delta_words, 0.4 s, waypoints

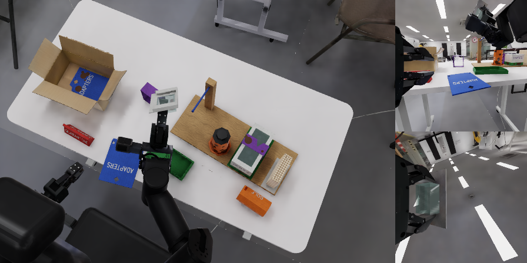R -100 1034 411, 17 -70 70, 6 -70 -71, 68. L -403 1255 271, 58 20 79, -14 98 -15, 25. Camera 1340, 0 95 31, 100 0 0

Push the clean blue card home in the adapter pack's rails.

R right 0 tipaway 0 close 40 L right 51 down 81 near 75 tipaway 9 ccw 12 tipright 7 open 1
